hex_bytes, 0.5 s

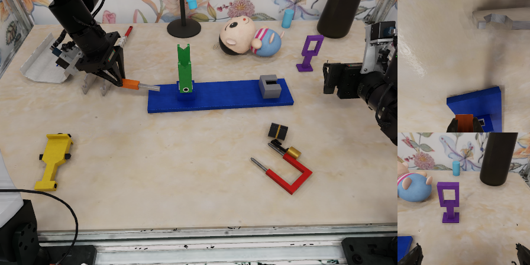R 332 379 498, -1 26 96, 100 -3 2, 93. L -185 405 489, 30 95 1, 18 -7 98, 14. Camera 481, 0 77 63, 100 1 0

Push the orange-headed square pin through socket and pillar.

8008008008008008000007F88348E47C27BD649FFF
